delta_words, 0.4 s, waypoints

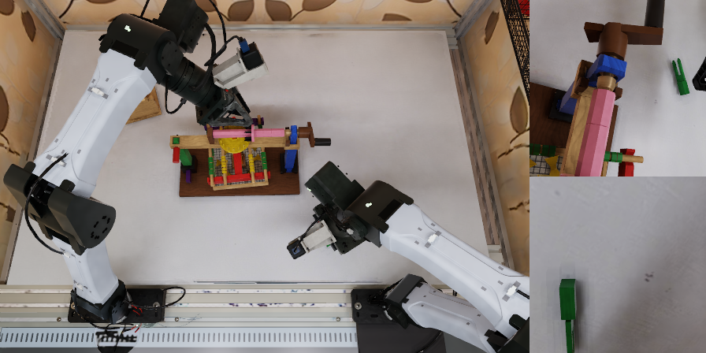R 135 759 149, -11 99 8, -51 -12 85, 33. L -38 592 323, 70 70 -13, 18 -36 -92, 27. Camera 856, 0 94 33, 100 0 0

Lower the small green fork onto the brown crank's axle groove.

R right 32 down 8 near 11 tipnear 1 cw 2 tipright 11 open 1 L right 0 open 1
